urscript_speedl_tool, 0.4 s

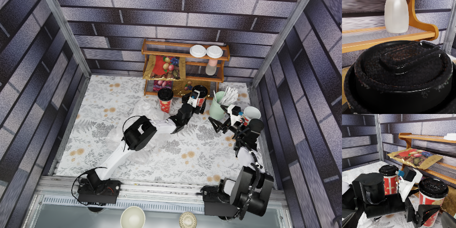R 238 749 471, -72 2 70, 70 0 72, 94. L 176 874 658, 49 4 87, 87 0 -49, 94. Camera 1002, 2 85 53, 100 -2 0

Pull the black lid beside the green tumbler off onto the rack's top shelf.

speedl(in_tool([0.001, 0.000, 0.004, 0.03, 0.01, 0.00]), a=5) # right
rq_move(0) # right
speedl(in_tool([0.000, 0.000, 0.000, 0.00, 0.00, 0.00]), a=5) # left
rq_move(1) # left
